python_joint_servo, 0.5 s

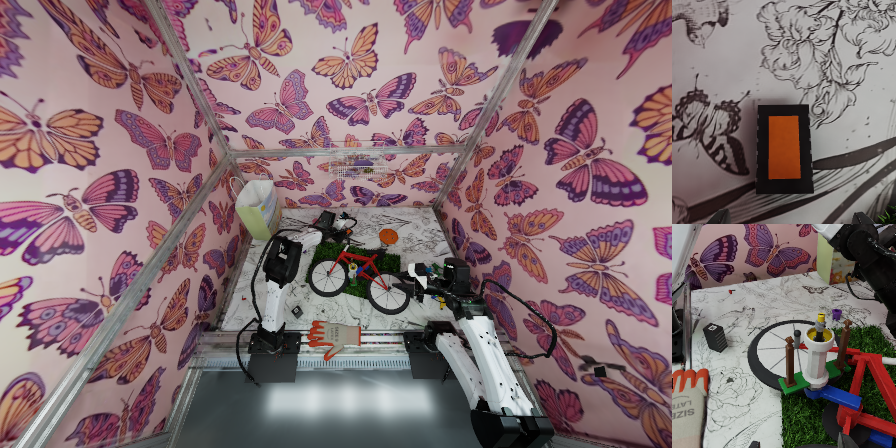R joints 0 35 34 -39 -68 -37, 154 -151 245, 30 92 -25, 95 -31 1, 34. L joints -25 126 89 -10 15 15, 498 29 71, 50 -51 -70, -71 -71 1, 55. Camera -116 49 883, 64 1 -77, 0 -100 -2
right.servo_j([0.007, 0.606, 0.599, -0.678, -1.179, -0.642])
right.gripper.move(0.034)
left.servo_j([-0.439, 2.200, 1.554, -0.179, 0.254, 0.260])
left.gripper.move(0.055)

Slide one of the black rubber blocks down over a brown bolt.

right.servo_j([0.007, 0.605, 0.599, -0.679, -1.179, -0.642])
right.gripper.move(0.033)
left.servo_j([-0.442, 2.224, 1.558, -0.160, 0.230, 0.246])
